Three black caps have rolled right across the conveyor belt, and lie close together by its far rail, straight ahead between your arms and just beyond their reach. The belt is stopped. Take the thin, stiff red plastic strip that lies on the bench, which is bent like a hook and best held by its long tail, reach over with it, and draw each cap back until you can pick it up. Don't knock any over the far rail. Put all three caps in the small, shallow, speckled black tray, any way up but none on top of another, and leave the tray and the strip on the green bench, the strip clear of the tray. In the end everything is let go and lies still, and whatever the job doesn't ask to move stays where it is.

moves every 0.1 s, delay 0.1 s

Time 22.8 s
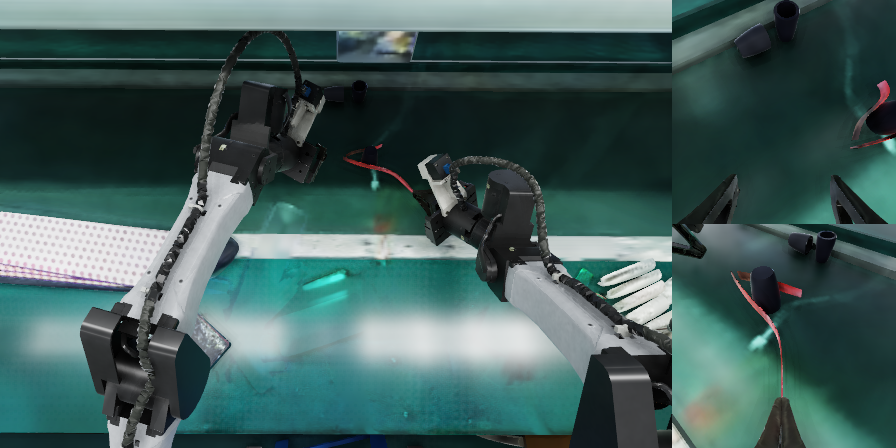C570 R530664324447558562576500564001 L485654342534576556585501447067

R498515499504496501500 L528497487506511495500
R498506500504497501500 L540494480508516493500
R499502500503498501500 L550475480512520491500
L553455488517520489500
L551446494519519488500
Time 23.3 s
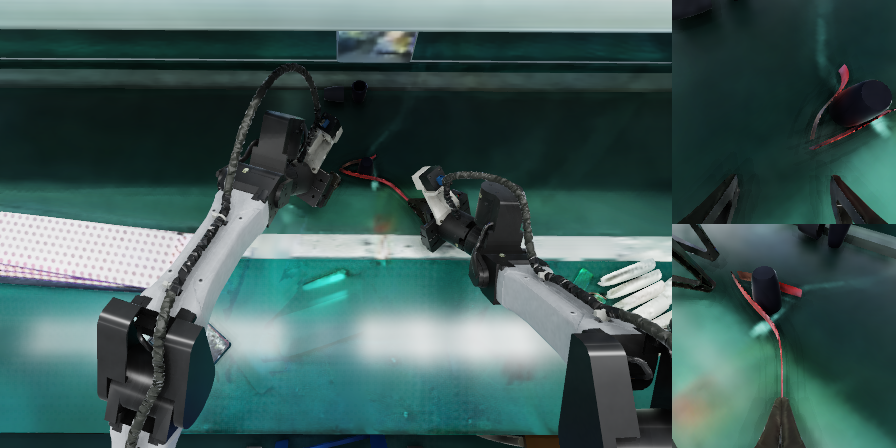C570 R529669324445557562575499567001 L492666336541577549579497439067

R499500498 L542453502516514490500
R499501497 L534466506512510493500
R499501497 L522474506509507495500
R499501498 L518485509506505496500
L514503507502503498500
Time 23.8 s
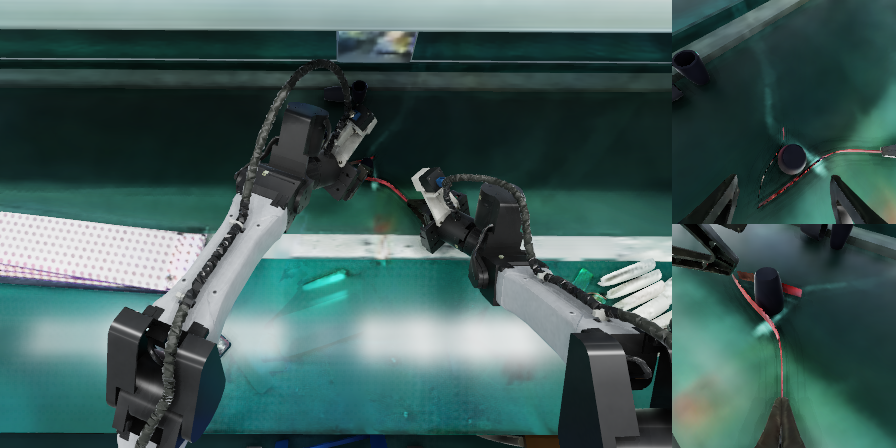C570 R529669323444556561574499567001 L507654337556564553569501428067

L512510505
L510515499498503500500
L508512497498503500500
L507508498
L507507498
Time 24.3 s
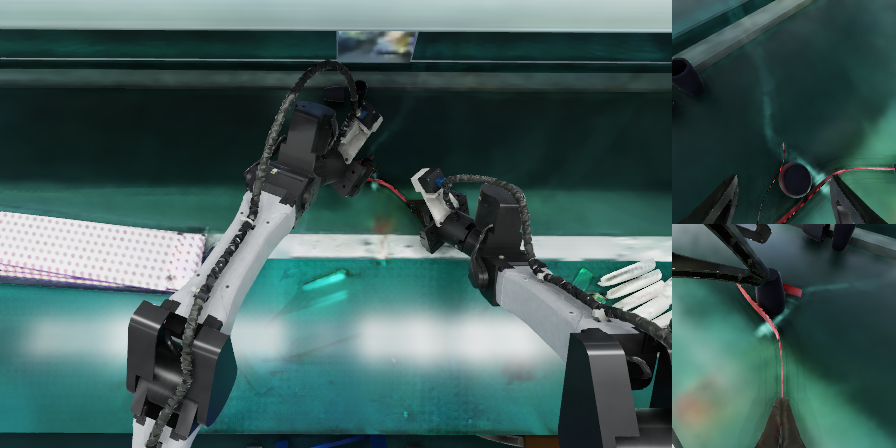C570 R528669323444556561573499568001 L510657340556563554568501427067

L506508498
L506509498
L506506498
L506502498
L506498499
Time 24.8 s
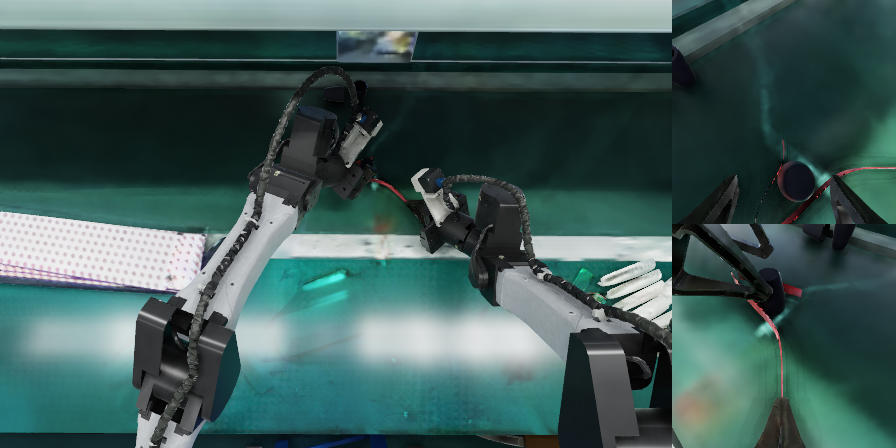C570 R528669323444556561573499568001 L510661340556564552568500427067

L507496499
L506496499
L506496499
L506497499
L504498499
L502498499
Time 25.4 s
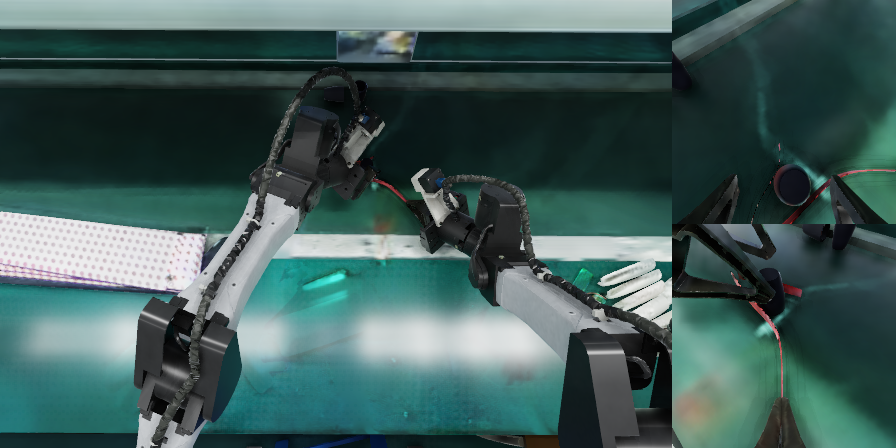C570 R528669323444556561573499568001 L511661340557563552567500426067

hold
hold
hold
hold
L500502500500499500486
L501502500500499500486
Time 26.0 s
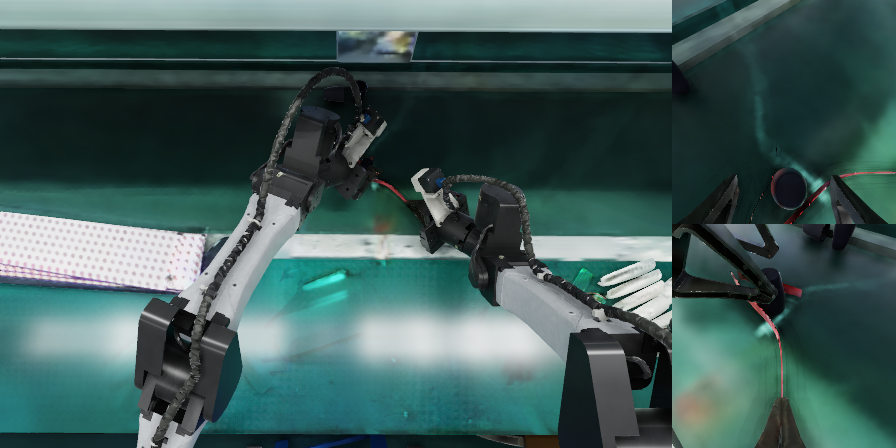C570 R528669323444556561573499568001 L512660340558562552567500425067

L503504500500499500476
L503506499499499501482
L503509499499499501487
L501511500
L499513502499498501494
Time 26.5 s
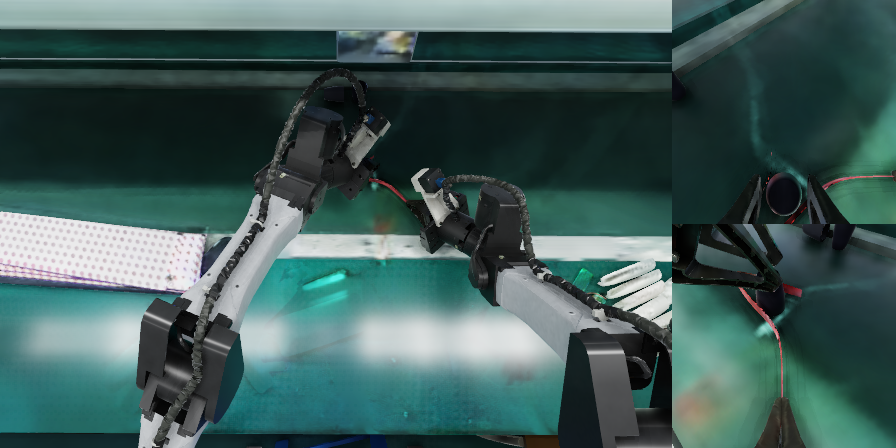C570 R528669323444556561573499568001 L513660340559561552566501425034

L498515502
L497514501498498501480
L497514501498498501481
R496500500 L497514501498498501480
R491500500 L497515501498498501480
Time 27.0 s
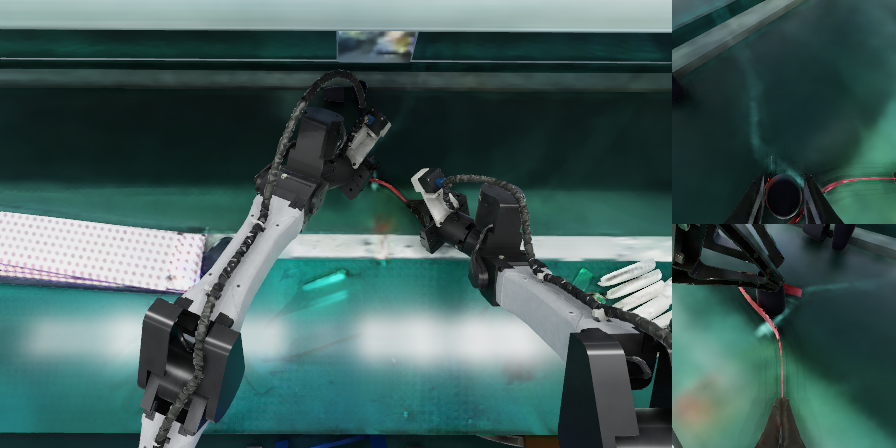C570 R528669323444556561573499568001 L513660340559561553566501425030

R490500500 L497513501498498501480
R491500501 L497512501498498501490
R491500500 L498508500498498502490
R493500500 L499503500498498502490
R495500501 L499495500498498502490
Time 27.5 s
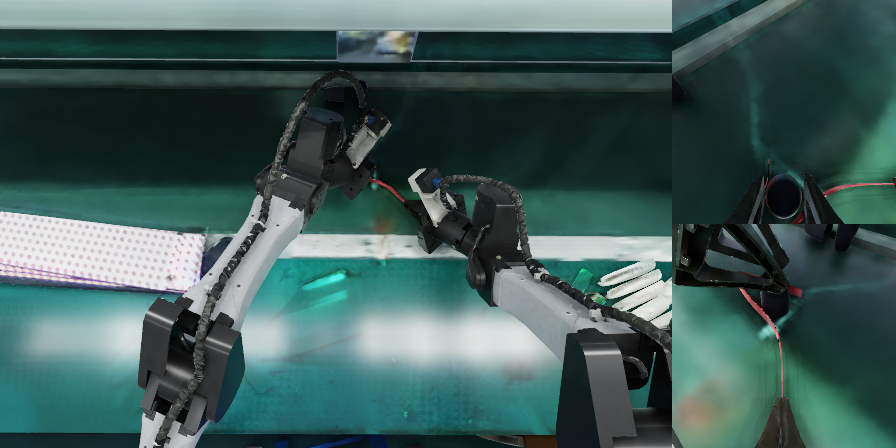C570 R527669323444556561573499568001 L514660340560561553566501425030

R497500501 L499486499498498502490
R497500501 L496472497498498501490
R497500501 L494461495
R497500500 L494465494
L487455490
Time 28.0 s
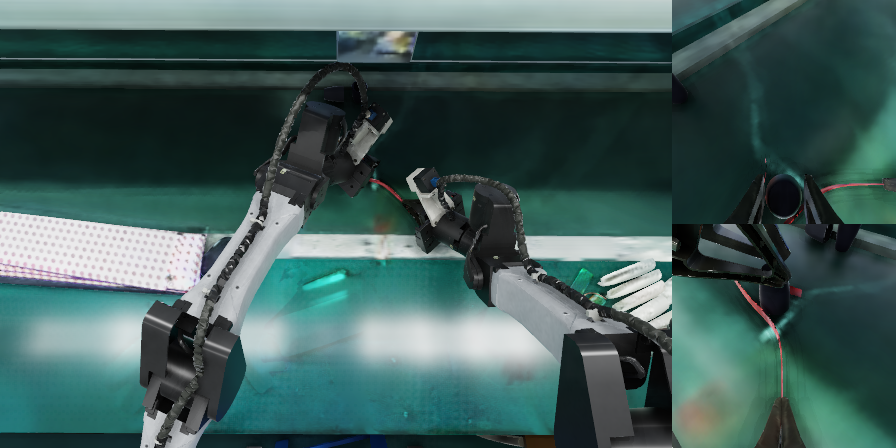C570 R526669323444556561574499568001 L513658340559563551566500425030

L481443486501497500490
L478435481501497499490
R506497504 L476433474502495498490
R511496505499504498500 L473436470503493497490
R511493505499503499500 L471444468504491496490
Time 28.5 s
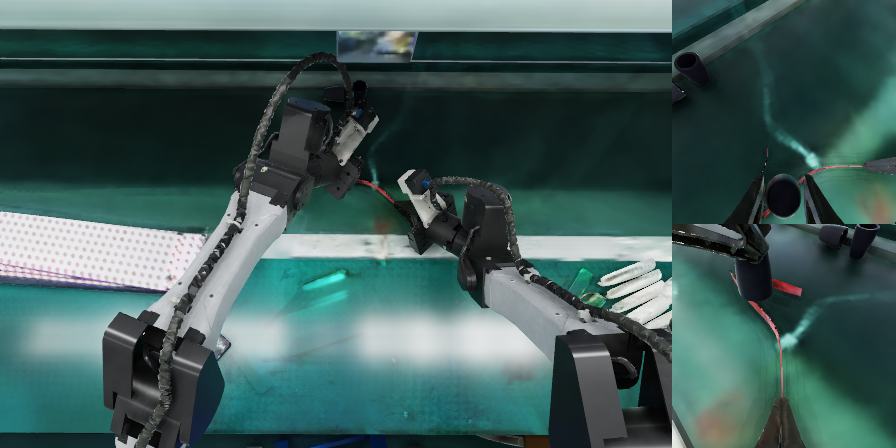C570 R523669322442555560572499569001 L506650333554567552569500428030

R504483506499501500500 L469455474505488497490
R499473508500501501500 L466465476505485497490
R498466510 L462470477505483498490
R497467508 L468471487506486498490
R491464513503503501500 L467468489507485498490
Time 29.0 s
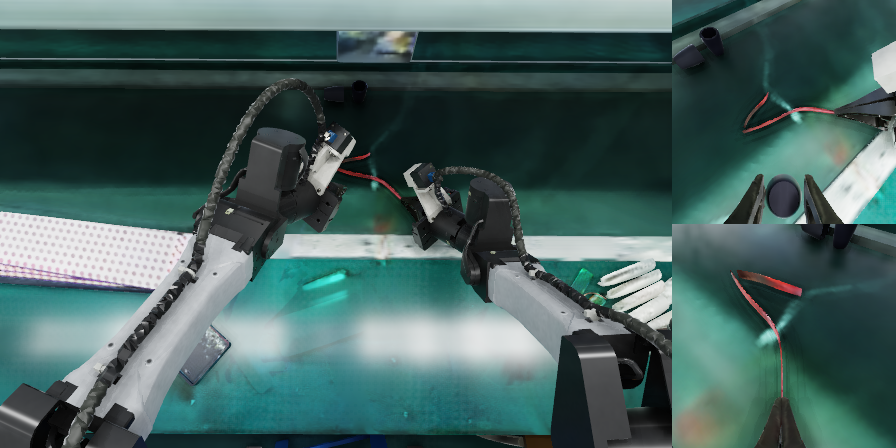C570 R526669325446558561575500566001 L497644318549567556576498436030

R484461518505506501500 L465469487507484498490
R478458524506509500500 L459474478505482498490
R479460520506506501500 L467473485506485498490
R480463522506509501500 L467473486507484498490
R481469525505512500500 L465475484506483498490
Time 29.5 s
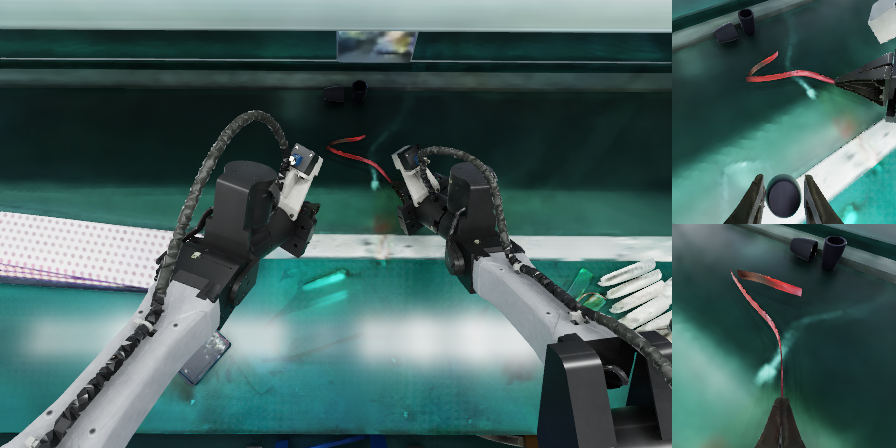C570 R520663331453558567581498559001 L486641309540566563585499447030

R478470530505515500500 L459480476505481499490
R479477524504511500500 L465479484505484499490
R480487521502512500500 L465478485506484499490
R483494521500514500500 L463480482505483499490
R480492526500517500500 L457484474504481499490
